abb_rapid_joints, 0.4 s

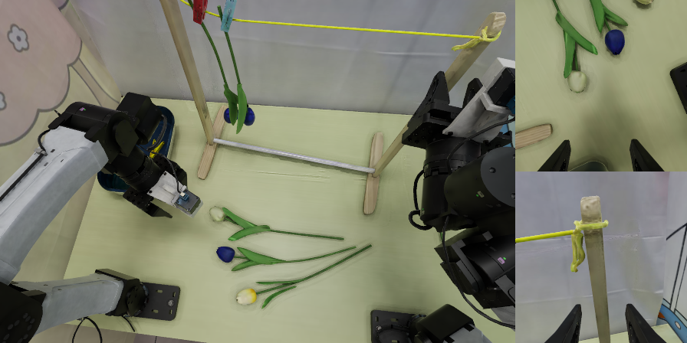R joints 34 58 50 11 43 2, 337 -219 373, 99 -15 3, -15 -99 -6, 44. L joints -10 84 66 -80 19 107, 198 218 129, -18 -30 -94, -90 44 4, 56. Camera 54 5 718, 36 8 -93, 11 -99 -4
T_ROB_R: MoveAbsJ [34.0,58.3,49.9,10.5,42.7,1.5], vmax, fine, tool0;
T_ROB_R: g_MoveTo 43.6;
T_ROB_L: MoveAbsJ [-10.1,83.8,66.1,-80.2,19.2,106.5], vmax, fine, tool0;
T_ROB_L: g_MoveTo 55.6;

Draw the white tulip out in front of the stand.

T_ROB_R: MoveAbsJ [33.3,59.0,49.2,7.4,42.0,-0.8], vmax, fine, tool0;
T_ROB_R: g_MoveTo 44.2;
T_ROB_L: MoveAbsJ [-9.9,83.3,67.6,-80.8,18.5,106.5], vmax, fine, tool0;
